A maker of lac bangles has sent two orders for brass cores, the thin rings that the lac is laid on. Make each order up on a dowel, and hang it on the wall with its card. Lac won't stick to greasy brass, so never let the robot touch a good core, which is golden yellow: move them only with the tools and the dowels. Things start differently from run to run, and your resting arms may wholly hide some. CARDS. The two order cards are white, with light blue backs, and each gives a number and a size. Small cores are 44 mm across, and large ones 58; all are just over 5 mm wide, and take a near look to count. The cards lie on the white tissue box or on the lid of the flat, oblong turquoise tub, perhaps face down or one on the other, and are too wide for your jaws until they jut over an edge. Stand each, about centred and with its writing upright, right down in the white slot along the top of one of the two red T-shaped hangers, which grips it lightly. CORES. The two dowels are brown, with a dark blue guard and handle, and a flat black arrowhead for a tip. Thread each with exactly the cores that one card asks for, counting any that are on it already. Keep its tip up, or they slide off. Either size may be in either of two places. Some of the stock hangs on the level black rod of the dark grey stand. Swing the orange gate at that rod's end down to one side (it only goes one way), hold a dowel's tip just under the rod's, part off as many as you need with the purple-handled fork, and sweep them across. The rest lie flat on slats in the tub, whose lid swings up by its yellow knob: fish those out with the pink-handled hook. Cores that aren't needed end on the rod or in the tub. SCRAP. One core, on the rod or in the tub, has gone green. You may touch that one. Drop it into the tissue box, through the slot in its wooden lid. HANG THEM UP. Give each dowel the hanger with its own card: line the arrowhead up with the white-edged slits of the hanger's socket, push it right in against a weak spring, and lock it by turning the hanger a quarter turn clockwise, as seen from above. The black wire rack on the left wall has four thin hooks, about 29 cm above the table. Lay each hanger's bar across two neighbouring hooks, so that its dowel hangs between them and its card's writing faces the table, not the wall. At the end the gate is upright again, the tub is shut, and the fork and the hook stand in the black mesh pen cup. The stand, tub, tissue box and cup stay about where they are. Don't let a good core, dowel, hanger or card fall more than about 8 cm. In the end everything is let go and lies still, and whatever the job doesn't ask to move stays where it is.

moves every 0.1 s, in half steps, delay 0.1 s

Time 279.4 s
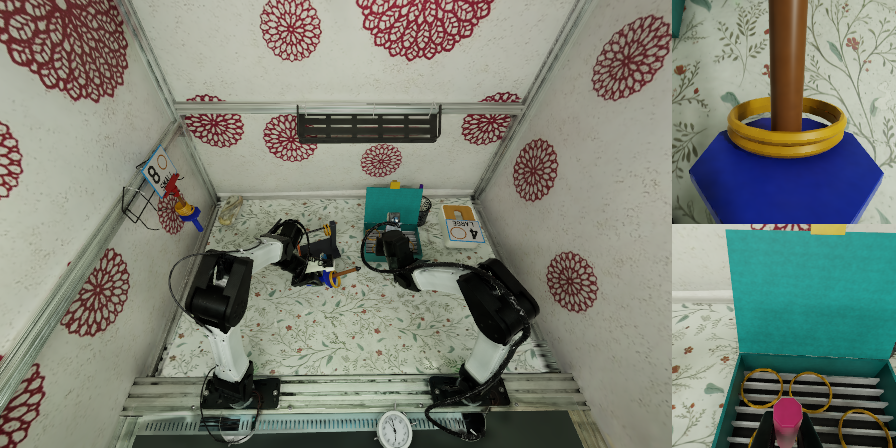C550 R543689397499539592600501501012 L485707358561579496495498400019

R500504500
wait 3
R496500500
R491502500
R482502500
R474502502
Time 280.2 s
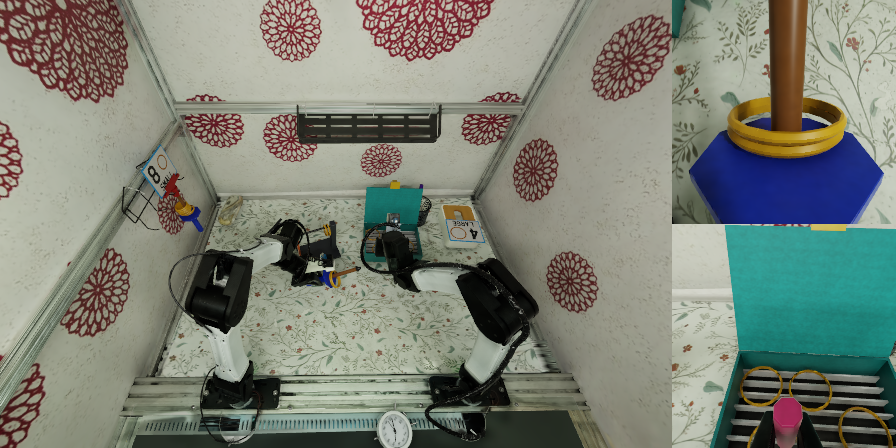C550 R543689397500539592600500500012 L485707358561579496495498400019

R466502504
R463504503
R468504503
R475504504
R484504504
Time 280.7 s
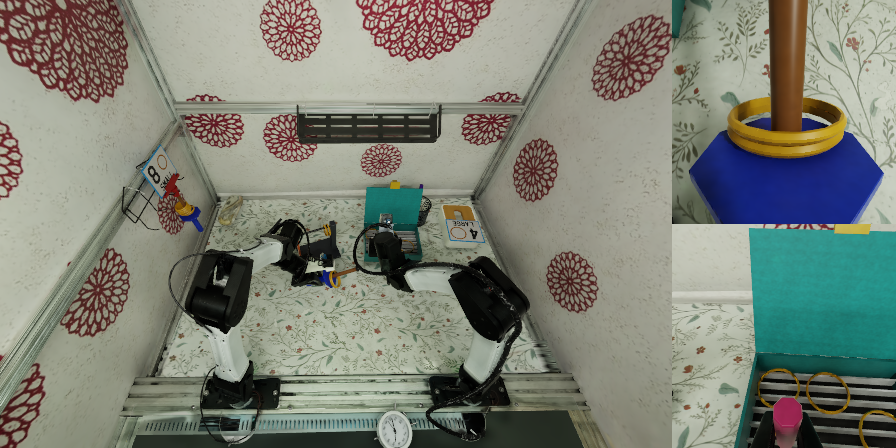C550 R537689397499538593600501501012 L485707358561579496495498400019

R492504502
R496504502
R498504501
R496500502
R496494502
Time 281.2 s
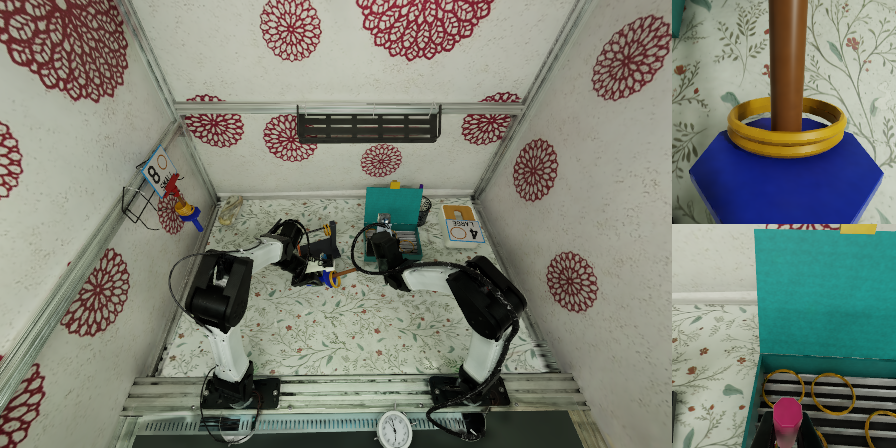C550 R536689398499538592600501501012 L485707358561579496495498400019

R497480499
R497466499
R499454498
R501440497
R501426497
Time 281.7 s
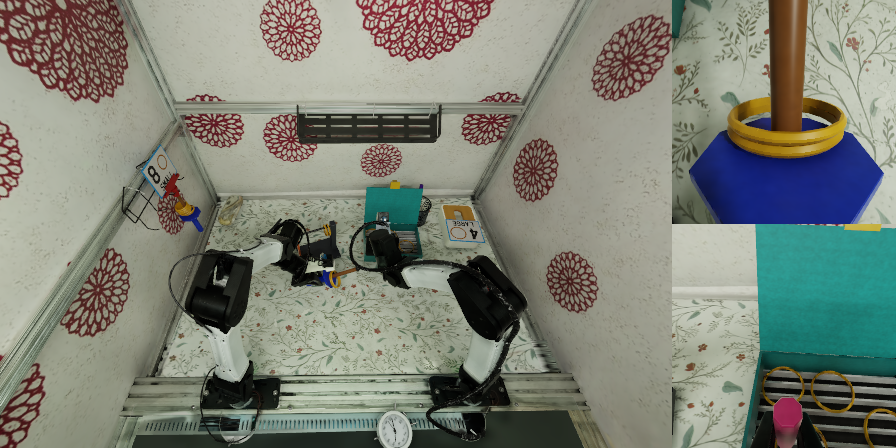C550 R535689398500541591600499500012 L485707358561579496495498400019

R500416500505500506490
R500408500505500506490
R500406500505500506490
R502394499505500504490
R501384497505500504490
